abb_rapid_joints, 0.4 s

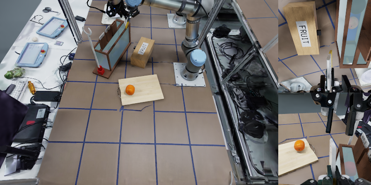R joints 113 -75 98 -164 -52 -36, 532 170 367, 31 80 -51, 95 -29 11, 7. L joints -80 -105 -60 -121 65 -53, 554 219 423, -18 -46 -87, 93 -37 0, 30. Camera 457 1128 1017, -2 -49 -87, -100 -2 4
T_ROB_R: MoveAbsJ [112.5,-74.5,98.2,-163.7,-51.9,-35.9], vmax, fine, tool0;
T_ROB_R: g_MoveTo 6.7;
T_ROB_L: MoveAbsJ [-80.2,-105.2,-59.9,-121.3,65.4,-53.5], vmax, fine, tool0;
T_ROB_L: g_MoveTo 29.5;

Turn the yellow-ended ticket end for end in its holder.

T_ROB_R: MoveAbsJ [112.4,-74.5,98.0,-163.0,-51.3,-88.6], vmax, fine, tool0;
T_ROB_R: g_MoveTo 0.4;
T_ROB_L: MoveAbsJ [-79.6,-105.9,-57.3,-123.3,65.5,-52.9], vmax, fine, tool0;
T_ROB_L: g_MoveTo 30.3;
